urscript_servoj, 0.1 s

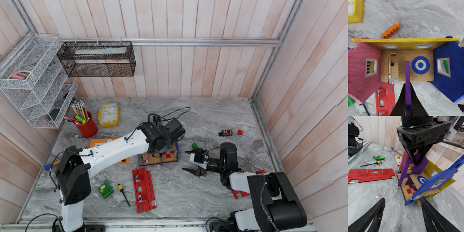R joints 8 82 18 35 -62 -44, 251 -122 119, 29 93 -22, 93 -22 30, 67. L joints -53 113 99 -61 -25 -58, 314 -6 149, 50 6 -86, 13 -99 0, 6. Camera -124 -62 877, 64 -1 -77, -1 -100 0
servoj([0.1471, 1.4264, 0.3079, 0.6098, -1.0889, -0.7683]) # right
rq_move(73) # right
servoj([-0.9242, 1.9786, 1.7336, -1.0590, -0.4443, -1.0067]) # left
rq_move(239) # left

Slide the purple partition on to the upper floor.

rq_move(72) # right
servoj([-0.9216, 1.9858, 1.7449, -1.0650, -0.4416, -1.0073]) # left
rq_move(255) # left
